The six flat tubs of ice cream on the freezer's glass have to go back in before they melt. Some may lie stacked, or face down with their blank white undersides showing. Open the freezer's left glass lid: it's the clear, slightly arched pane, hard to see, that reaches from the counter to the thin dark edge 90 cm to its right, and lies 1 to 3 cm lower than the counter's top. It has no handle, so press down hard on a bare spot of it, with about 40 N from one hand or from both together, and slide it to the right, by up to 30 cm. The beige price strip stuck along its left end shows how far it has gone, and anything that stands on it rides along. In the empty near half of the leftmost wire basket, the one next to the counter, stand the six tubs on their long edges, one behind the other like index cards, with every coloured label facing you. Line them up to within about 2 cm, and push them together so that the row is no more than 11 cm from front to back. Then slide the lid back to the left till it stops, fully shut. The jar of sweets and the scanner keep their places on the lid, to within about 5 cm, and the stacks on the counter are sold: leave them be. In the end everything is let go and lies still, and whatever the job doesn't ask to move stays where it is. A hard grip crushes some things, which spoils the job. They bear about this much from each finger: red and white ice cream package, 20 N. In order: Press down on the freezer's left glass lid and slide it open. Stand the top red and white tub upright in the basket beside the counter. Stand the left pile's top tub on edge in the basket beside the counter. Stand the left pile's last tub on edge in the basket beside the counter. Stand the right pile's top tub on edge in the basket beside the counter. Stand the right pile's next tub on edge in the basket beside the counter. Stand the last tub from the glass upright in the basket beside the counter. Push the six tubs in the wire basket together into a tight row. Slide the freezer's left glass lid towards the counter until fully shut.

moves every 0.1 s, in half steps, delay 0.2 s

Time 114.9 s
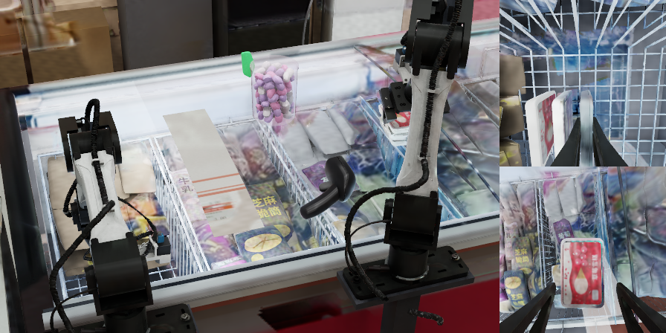C535 R575729615486588545597502526084 L436810564531594513532502405015

R495518482
R495520482494500502500
R495516484
R497508490
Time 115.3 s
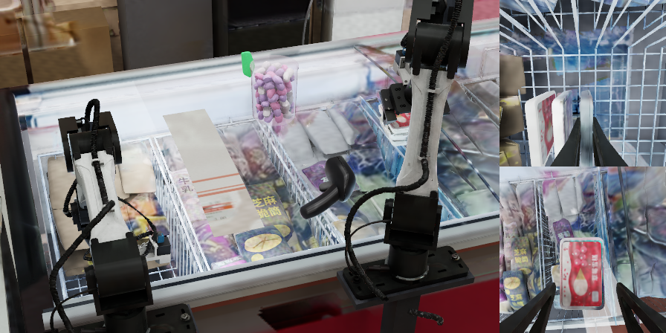C535 R575730615486588545597502525084 L436810564531594513532502405015

R498504494
R498502496
hold
hold
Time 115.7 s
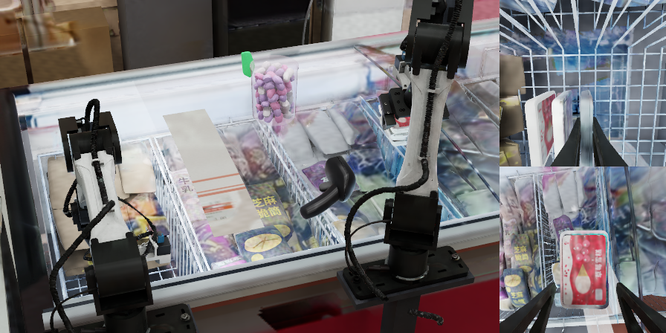C535 R575732613486589543597503525084 L436810564531594513532502405015

hold
R500500500500500500495 L500498502500500500516
R500498500500500500495 L500498502500500500516
R500498500500500500495 L500498500500500500509
R500498500500500500495
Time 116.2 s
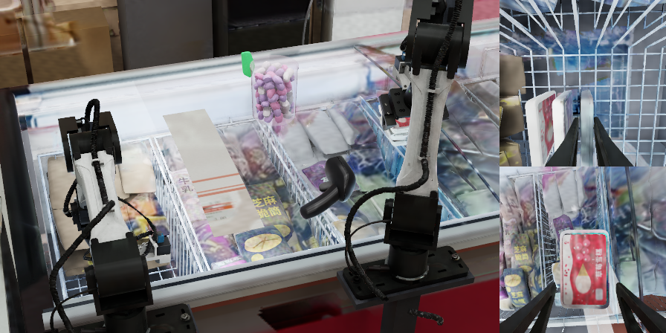C535 R575732613486589543597503525082 L436810564531594513532502405025

R500498500500500500495 L500496502502500500500
R500498500500500500495 L498492508
R500498500500500500495 L495478516506500500500
R500498500500500500495 L493462524508500502500
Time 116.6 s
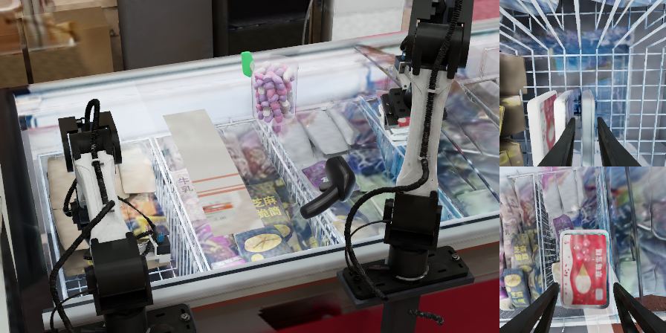C535 R575732613486589543597503525075 L436810565531594513532503405030

R500498500500500500495 L495454522508500502500
R500498500500500500495 L495448522508500502500
R500498500500500500495 L493440522508500502500
R500498500500500500495 L492434530510500503500
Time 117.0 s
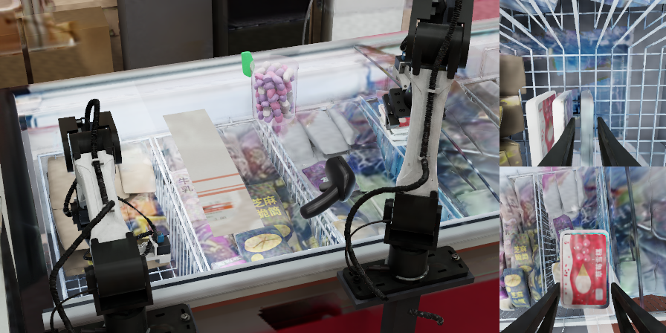C535 R575732613486589543597503525068 L436810564531594513532502405030

R500498500500500500495 L492424528508500502500
R500498500500500500495 L495416522506500500500
R500498500500500500495 L495398516506500500500
L495382514508500502500
